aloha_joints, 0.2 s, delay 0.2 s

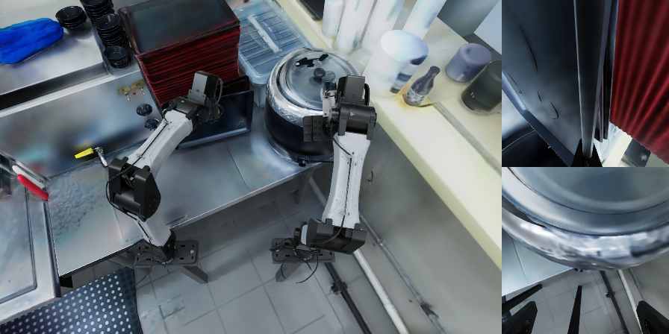R joints -12 76 99 -84 -6 -12, 274 -269 324, 50 1 -87, 3 -100 0, 95. L joints -25 98 90 -35 -17 -116, 457 74 250, 75 -3 -66, 65 16 74, 2. Camera -188 -48 992, 46 -1 -89, -3 -100 0
[-0.431, 1.717, 1.565, -0.611, -0.294, -2.031, 0.02, -0.205, 1.319, 1.722, -1.461, -0.105, -0.210, 1.00]

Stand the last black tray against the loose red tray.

[-0.442, 1.712, 1.571, -0.528, -0.313, -2.046, 0.00, -0.205, 1.319, 1.722, -1.461, -0.105, -0.210, 1.00]
